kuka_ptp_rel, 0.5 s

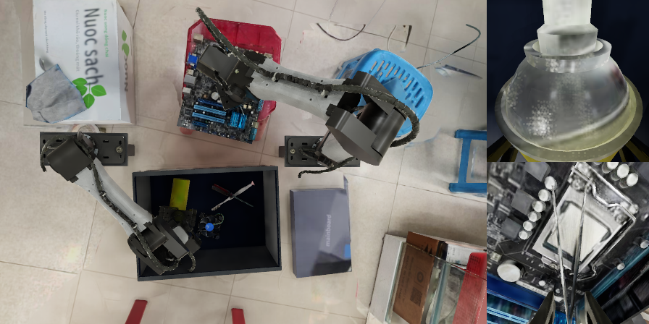R joints 59 99 54 -46 0 38, 142 -73 484, 0 0 -100, 36 -93 0, 29. L joints -141 196 109 -13 -2 47, -232 117 42, 16 9 -98, 14 98 11, 93. Camera -6 1 1354, -3 -11 -99, 1 -99 11

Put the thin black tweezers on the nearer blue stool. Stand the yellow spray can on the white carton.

R: GRIP(0.0)
L: PTP_REL {A1 0.00, A2 0.01, A3 0.03, A4 -0.07, A5 0.12, A6 0.00}
L: GRIP(22.8)
